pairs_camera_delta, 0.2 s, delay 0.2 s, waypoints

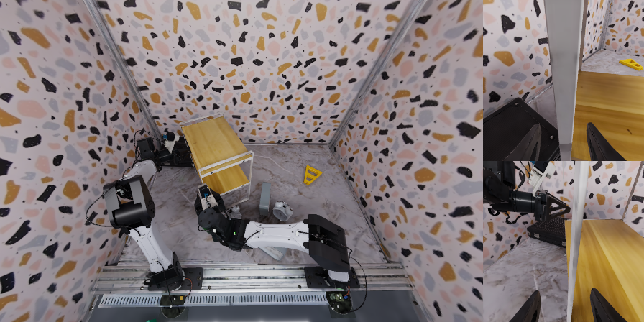R -146 133 651, -43 -55 71, 90 -34 28, 47. L -267 -64 812, 77 -34 54, 62 60 -50, 49. Camera 791, 2 -64 -77

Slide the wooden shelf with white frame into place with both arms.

R: position x=+1 y=-3 z=-3 rotation rx=+0.1 ry=-0.8 rz=+0.4 grip=-25 | L: position x=+0 y=+0 z=+0 rotation rx=+0.2 ry=-0.7 rz=-0.2 grip=-26
